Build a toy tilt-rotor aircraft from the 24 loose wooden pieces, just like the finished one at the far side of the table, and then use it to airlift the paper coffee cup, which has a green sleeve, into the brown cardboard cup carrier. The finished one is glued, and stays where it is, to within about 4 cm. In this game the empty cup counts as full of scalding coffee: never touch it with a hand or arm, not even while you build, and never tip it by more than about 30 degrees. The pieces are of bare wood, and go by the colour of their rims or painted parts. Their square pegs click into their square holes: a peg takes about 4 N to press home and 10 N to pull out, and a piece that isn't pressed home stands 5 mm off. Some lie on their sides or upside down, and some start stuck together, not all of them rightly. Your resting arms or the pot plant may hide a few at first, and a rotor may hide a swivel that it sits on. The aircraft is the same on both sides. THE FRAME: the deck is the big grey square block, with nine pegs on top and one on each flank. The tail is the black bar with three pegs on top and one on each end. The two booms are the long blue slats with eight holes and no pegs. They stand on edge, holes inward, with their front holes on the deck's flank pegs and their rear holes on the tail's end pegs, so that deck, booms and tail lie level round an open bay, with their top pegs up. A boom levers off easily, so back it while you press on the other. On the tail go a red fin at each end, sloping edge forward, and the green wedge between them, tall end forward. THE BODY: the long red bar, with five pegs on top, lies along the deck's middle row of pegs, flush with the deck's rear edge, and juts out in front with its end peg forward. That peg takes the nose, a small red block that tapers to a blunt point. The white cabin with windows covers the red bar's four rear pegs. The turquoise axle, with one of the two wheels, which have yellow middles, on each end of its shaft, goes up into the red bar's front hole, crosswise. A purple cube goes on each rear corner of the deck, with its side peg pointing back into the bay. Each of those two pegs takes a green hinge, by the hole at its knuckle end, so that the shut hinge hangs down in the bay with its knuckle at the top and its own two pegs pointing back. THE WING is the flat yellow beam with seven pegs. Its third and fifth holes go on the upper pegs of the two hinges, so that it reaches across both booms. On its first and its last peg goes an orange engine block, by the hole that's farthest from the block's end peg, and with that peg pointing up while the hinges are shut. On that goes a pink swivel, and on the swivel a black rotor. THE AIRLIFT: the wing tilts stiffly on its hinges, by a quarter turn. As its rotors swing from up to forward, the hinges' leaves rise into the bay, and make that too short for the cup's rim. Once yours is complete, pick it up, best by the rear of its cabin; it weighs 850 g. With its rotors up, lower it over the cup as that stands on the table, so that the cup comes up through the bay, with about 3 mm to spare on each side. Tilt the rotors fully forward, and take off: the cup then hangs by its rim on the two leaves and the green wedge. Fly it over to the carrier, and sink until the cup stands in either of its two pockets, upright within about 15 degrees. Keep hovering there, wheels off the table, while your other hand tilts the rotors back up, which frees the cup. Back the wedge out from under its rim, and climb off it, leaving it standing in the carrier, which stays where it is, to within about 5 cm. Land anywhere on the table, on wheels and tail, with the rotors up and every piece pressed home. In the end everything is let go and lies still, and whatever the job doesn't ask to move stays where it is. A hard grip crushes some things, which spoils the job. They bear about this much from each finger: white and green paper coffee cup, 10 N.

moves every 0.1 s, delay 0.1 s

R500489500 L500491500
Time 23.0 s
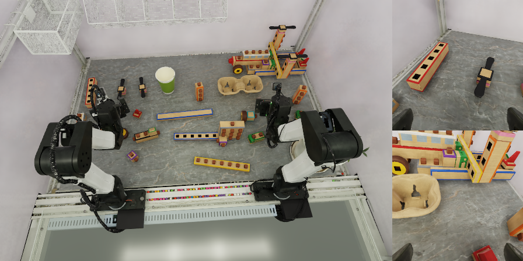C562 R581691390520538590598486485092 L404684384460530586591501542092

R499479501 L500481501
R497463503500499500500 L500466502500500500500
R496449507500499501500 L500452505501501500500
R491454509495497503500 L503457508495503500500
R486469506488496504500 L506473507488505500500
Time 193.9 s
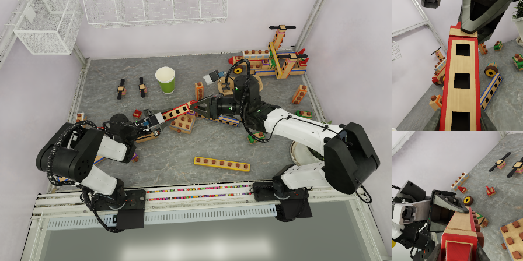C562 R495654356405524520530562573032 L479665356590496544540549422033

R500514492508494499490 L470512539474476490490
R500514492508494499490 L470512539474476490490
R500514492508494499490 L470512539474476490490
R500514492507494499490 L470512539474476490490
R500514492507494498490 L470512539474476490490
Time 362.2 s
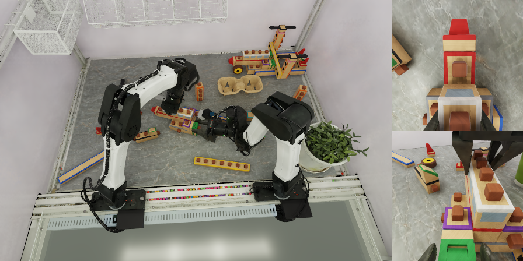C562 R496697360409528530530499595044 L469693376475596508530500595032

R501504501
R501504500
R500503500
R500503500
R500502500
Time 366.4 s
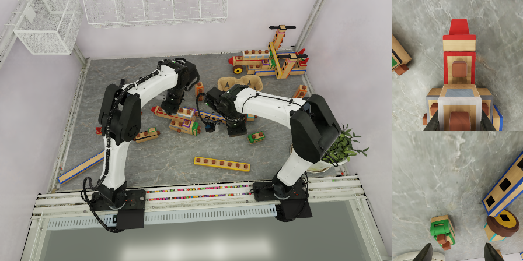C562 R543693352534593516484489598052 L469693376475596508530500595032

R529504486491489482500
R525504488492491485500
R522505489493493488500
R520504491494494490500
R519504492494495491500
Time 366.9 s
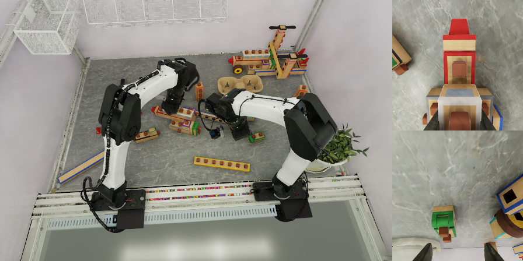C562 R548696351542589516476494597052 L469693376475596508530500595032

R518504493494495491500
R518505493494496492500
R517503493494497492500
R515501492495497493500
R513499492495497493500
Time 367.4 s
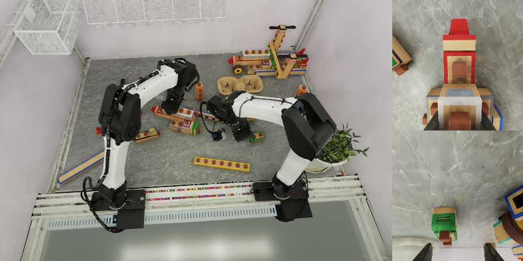C562 R549698351543589516475495597052 L469693376475596508530500595032

R513498492495497493500
R513498492495497493500
R513498492495497493500
R512498491495498494500
R510498492496499495500
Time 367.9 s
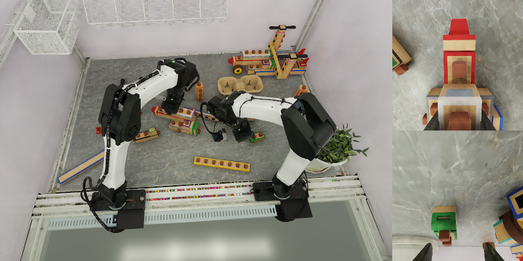C562 R551698351546588516473497596052 L469693376475596508530500595032

R506498495497499497500
R504499497
R502499499
hold
hold
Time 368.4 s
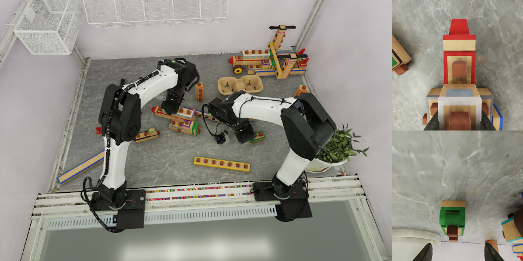C562 R553697349548586513472501596052 L469693376475596508530500595032

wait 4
R499504496502499500500
R499508492503498499500
R500508494503499499500
R498505500504500501500
R497505505505501502500
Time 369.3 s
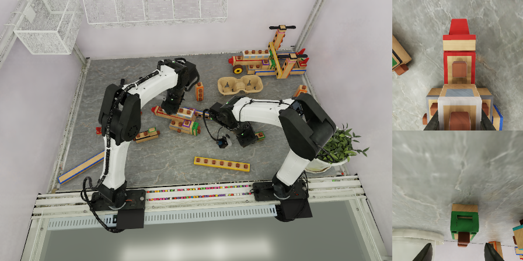C562 R555700347551585513471503596052 L469693376475596508530500595032

R499508505504501502500
R502511505503500502500
R503513505503500502500
R502511506503500502500
R501509507503500502500
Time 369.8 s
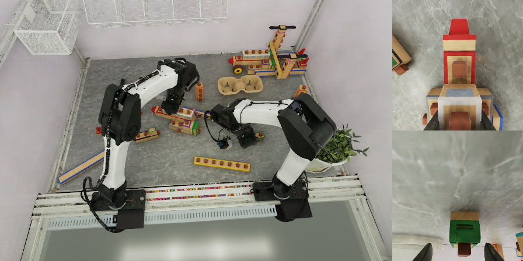C562 R557703347551585514471502596052 L469693376475596508530500595032

R499509507503499502500
R501509506
R501509505
R501509505
R501509505
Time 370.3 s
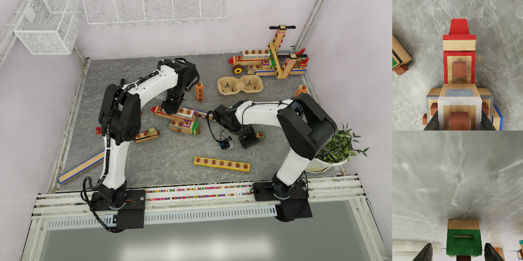C562 R558706348549586515471500596052 L469693376475596508530500595032

R500507504
R499505504
R498504504
R498503503
R499503503
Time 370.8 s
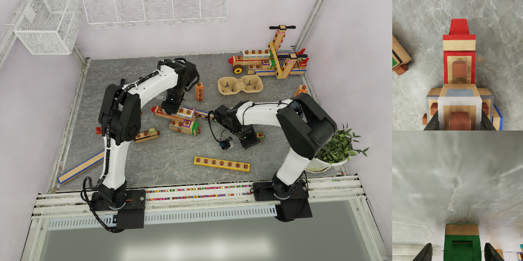C562 R558707348549586516471499596052 L469693376475596508530500595032

R499502502
R499502501
hold
hold
hold
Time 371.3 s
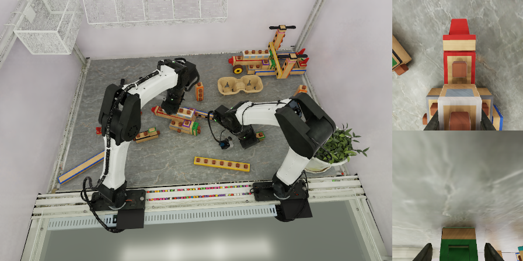C562 R558708349549586516470499596052 L469693376475596508530500595032

R500500500500500500460
R500500500500500500460
R500500500500500500466
R500500499500500500470
R500500499500500500470
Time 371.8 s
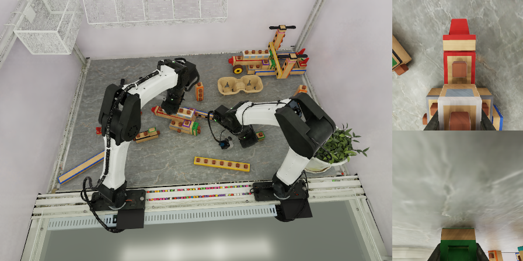C562 R558708349549586516470498596031 L469693376475596508530500595032

R500500500500500500470
R500489500
R499479501
R492474502502505507490
R484471505505509515490
R477477507507512522490
R475483506506514525490
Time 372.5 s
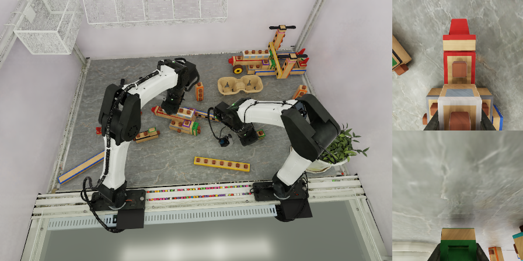C562 R556702349543589516475494597031 L469693376475596508530500595032

R472489506505515527490
R467489510506515529490
R463487514507515531490
R461484516508514532490
R459482518508514532490
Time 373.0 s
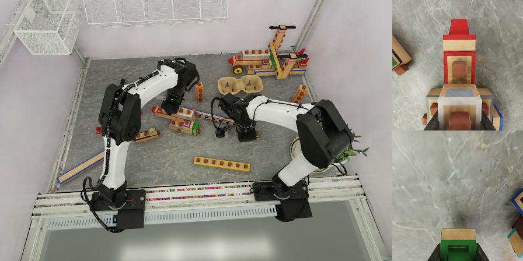C562 R549701350521597513494488599031 L469693376475596508530500595032

R458481520508513533490
R458481521507513534490
R457480523508512535490
R456479523508511535490
R456480522508510536490
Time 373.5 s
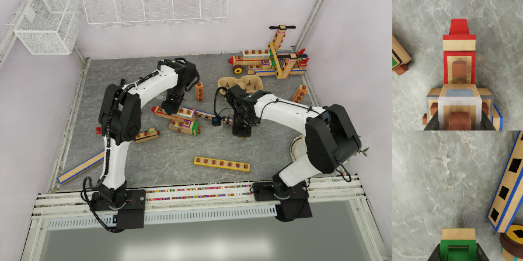C562 R538698355489598516515486598031 L469693376475596508530500595032

R457480521507509536490
R458479523507508537490
R458477524508506538490
R458474525510505539490
R459472523510503539490
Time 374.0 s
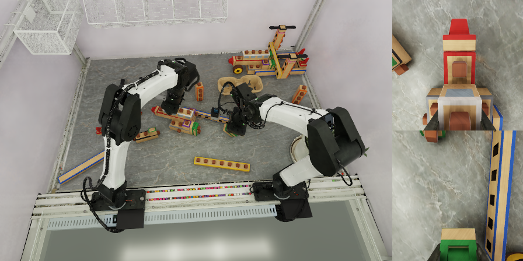C562 R530699358460590519530493595031 L469693376475596508530500595032

R459469523511502540490
R459468522512500540490
R460467521512498541490
R458468522513496539490
R457468525513495538490
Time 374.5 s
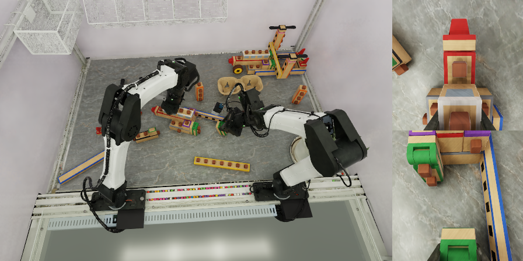C562 R521698362433570525536501593031 L469693376475596508530500595032

R457473527512494530490
R461477525510495522490
R467481522509496516490
R471483520508496512490
R474485517507496509490
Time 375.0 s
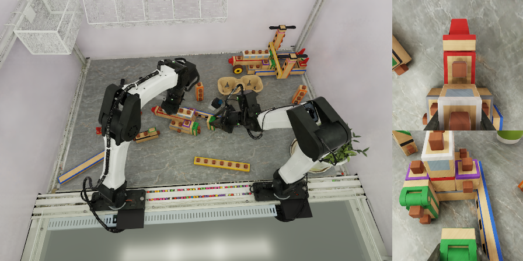C562 R513699368422556527534503594031 L469693376475596508530500595032

R500500500500500500490
R500500500
R502500497
R501500496
R501495497
R502491497
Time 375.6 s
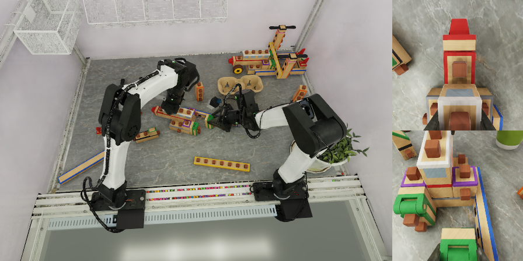C562 R512699369421556527534503594031 L469693376475596508530500595032

R496492499500499501490
R490493502502498503490
R489492504503498504490
R486493506504497505490
R483493507504497506490
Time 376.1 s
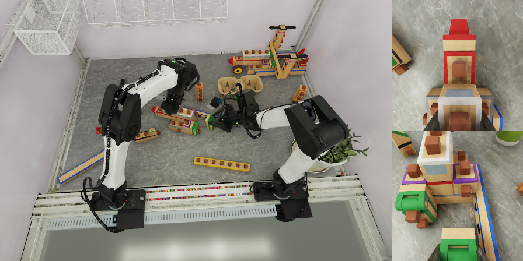C562 R513699368422557527535503594031 L469693376475596508530500595032

R481493508504497506490
R500500500500500500490
R500500500
R505499496
R504500495
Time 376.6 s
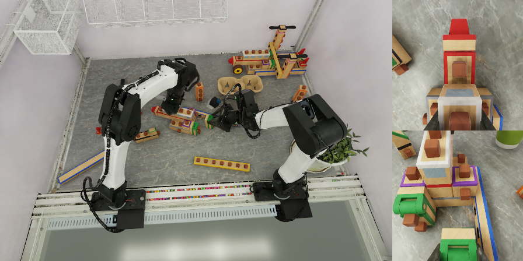C562 R512699369422556527534502594031 L469693376475596508530500595032

R504497496
R502495496
R501492497
R501490497
R500487499
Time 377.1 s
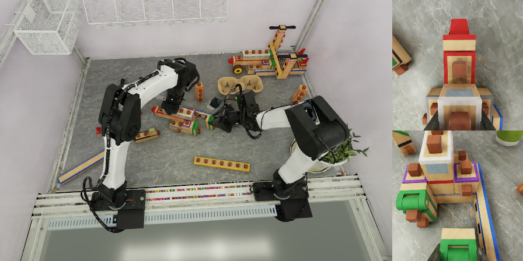C562 R514698367424558527535503594031 L469693376475596508530500595032

R499485500
R497483502501499503490
R496480503502499503490
R496481505503499504490
R495481506503498504490
